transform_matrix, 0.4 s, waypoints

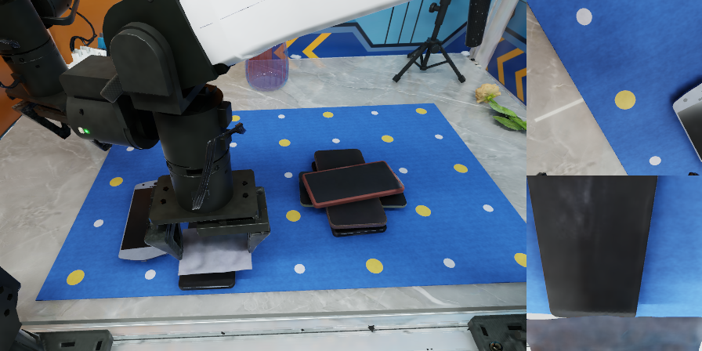R 105 86 69, -6 2 -100, 7 -100 -2, 78. L 285 293 107, 7 -3 -100, -42 -91 0, 80. Camera -108 26 392, 72 0 -70, -3 -100 -3
right matrix: 0.996 0.066 -0.065 0.105 0.067 -0.998 0.016 0.086 -0.064 -0.020 -0.998 0.069; gripper: 0.078
left matrix: 0.903 -0.423 0.073 0.285 -0.422 -0.906 -0.033 0.293 0.080 -0.001 -0.997 0.107; gripper: 0.080

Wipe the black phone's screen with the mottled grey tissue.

right matrix: 0.998 0.009 -0.057 0.097 0.011 -0.999 0.031 0.103 -0.056 -0.032 -0.998 0.062; gripper: 0.067
left matrix: 0.903 -0.424 0.073 0.285 -0.423 -0.906 -0.033 0.293 0.080 -0.001 -0.997 0.107; gripper: 0.079
